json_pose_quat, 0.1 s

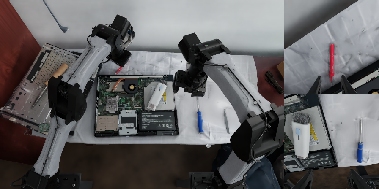R 316 -181 140, -6 7 -100, -22 -97 -6, 63. L 499 66 61, 22 -12 -97, -55 -84 -2, 35. Camera 4 5 852, 39 -4 -92, -1 -100 4
{"right": {"position": [0.316, -0.181, 0.140], "rotation": [0.032, -0.993, 0.108, 0.034], "gripper": 0.063}, "left": {"position": [0.499, 0.066, 0.061], "rotation": [0.024, 0.950, -0.285, 0.124], "gripper": 0.035}}

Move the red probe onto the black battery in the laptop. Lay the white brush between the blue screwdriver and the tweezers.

{"right": {"position": [0.322, -0.152, 0.141], "rotation": [0.020, -0.987, 0.154, 0.036]}, "left": {"position": [0.504, 0.066, 0.035], "rotation": [0.032, 0.949, -0.292, 0.114], "gripper": 0.034}}
